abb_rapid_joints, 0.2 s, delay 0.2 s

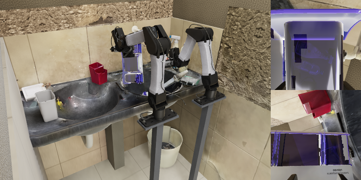R joints 3 111 40 54 -64 92, 384 -16 116, 38 92 -11, -33 2 -94, 50. L joints 5 91 69 -13 54 -72, 427 90 246, 54 -76 -36, 37 -17 91, 63. Camera -682 735 663, 75 -45 -49, -51 -86 0
T_ROB_R: MoveAbsJ [2.7,111.0,40.2,54.3,-64.1,92.2], vmax, fine, tool0;
T_ROB_R: g_MoveTo 50.2;
T_ROB_L: MoveAbsJ [4.7,91.4,69.2,-13.2,53.9,-71.5], vmax, fine, tool0;
T_ROB_L: g_MoveTo 62.9;

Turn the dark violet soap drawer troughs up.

T_ROB_R: MoveAbsJ [4.3,116.9,38.9,71.6,-64.4,102.0], vmax, fine, tool0;
T_ROB_R: g_MoveTo 49.8;
T_ROB_L: MoveAbsJ [2.9,90.2,65.6,-0.9,56.9,-80.5], vmax, fine, tool0;
T_ROB_L: g_MoveTo 21.7;
